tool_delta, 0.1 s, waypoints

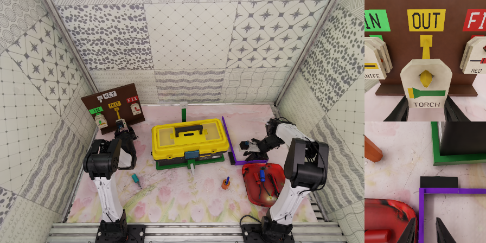R 307 830 428, -54 84 -6, -8 2 100, 28. L -346 801 600, -41 10 91, 91 1 41, 45. Camera 895, -2 78 62, 100 2 0

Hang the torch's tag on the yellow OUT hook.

R500499500500500500499 L501500520499499500455
